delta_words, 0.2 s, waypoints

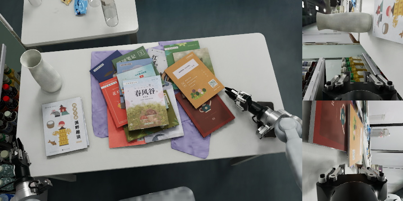R 336 1096 447, -66 29 69, -20 -96 21, 26. L -522 1024 214, -39 18 90, 8 98 -16, 30. Camera 1133, 0 94 34, 100 0 0

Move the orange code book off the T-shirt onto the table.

R left 5 down 5 away 9 tipright 1 open 1 L right 0 tipaway 0 close 1
